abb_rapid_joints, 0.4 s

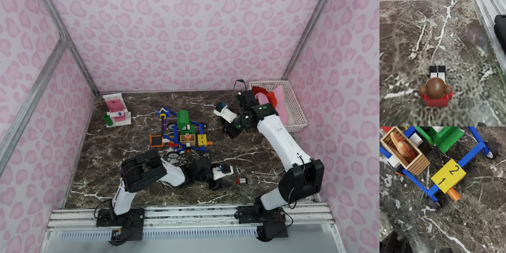R joints 16 85 81 -63 -21 -27, 308 -150 220, 24 46 -86, 75 -65 -13, 1. L joints -66 117 50 41 20 10, 149 -173 56, 3 -91 -42, -100 -3 1, 60. Camera -178 11 986, 55 -1 -83, -2 -100 0
T_ROB_R: MoveAbsJ [15.9,85.1,81.2,-62.9,-21.4,-27.0], vmax, fine, tool0;
T_ROB_R: g_MoveTo 1.0;
T_ROB_L: MoveAbsJ [-66.0,116.7,49.9,40.5,20.0,10.0], vmax, fine, tool0;
T_ROB_L: g_MoveTo 59.6;

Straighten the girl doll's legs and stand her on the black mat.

T_ROB_R: MoveAbsJ [15.9,85.2,81.3,-63.1,-21.6,-27.1], vmax, fine, tool0;
T_ROB_R: g_MoveTo 1.2;
T_ROB_L: MoveAbsJ [-66.6,118.6,50.9,42.7,18.5,9.5], vmax, fine, tool0;
T_ROB_L: g_MoveTo 60.2;
